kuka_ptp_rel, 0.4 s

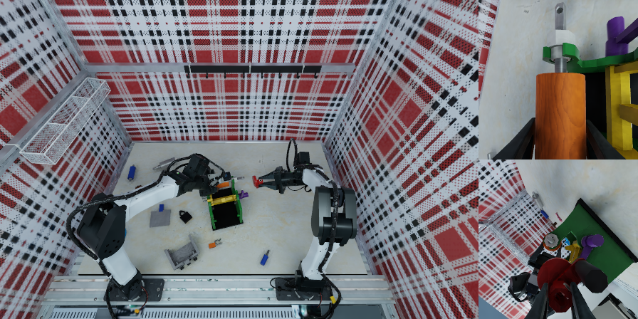R joints -3 105 70 -38 -68 54, 373 -171 147, 17 92 -36, -63 -18 -76, 22. L joints -34 101 73 -22 4 47, 380 28 121, 47 -42 -77, -88 -22 -42, 48. Camera -124 -71 879, 65 0 -76, 0 -100 0

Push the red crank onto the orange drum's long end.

R: PTP_REL {A1 0.65, A2 0.99, A3 -0.51, A4 3.79, A5 -0.05, A6 2.69}
R: GRIP(0.0)
L: GRIP(2.6)
